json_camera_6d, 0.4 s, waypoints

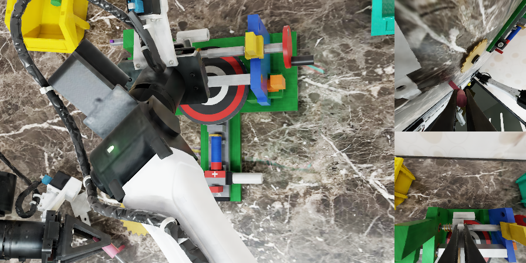R -22 -111 606, 23 -61 76, 95 -4 -32, 10. L -155 178 726, 96 10 28, 29 -50 -82, 15. Camera 692, -32 -7 -95
{"right": {"position": [-0.022, -0.111, 0.606], "rotation": [-0.224, -0.790, -0.572, 0.948, -0.040, -0.315], "gripper": 0.010}, "left": {"position": [-0.155, 0.178, 0.726], "rotation": [-0.055, -0.861, 0.505, 0.290, -0.498, -0.817], "gripper": 0.015}}

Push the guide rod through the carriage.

{"right": {"position": [-0.024, -0.115, 0.605], "rotation": [-0.219, -0.777, -0.591, 0.949, -0.030, -0.313], "gripper": 0.000}, "left": {"position": [-0.164, 0.176, 0.704], "rotation": [-0.055, -0.860, 0.507, 0.291, -0.499, -0.816], "gripper": 0.000}}
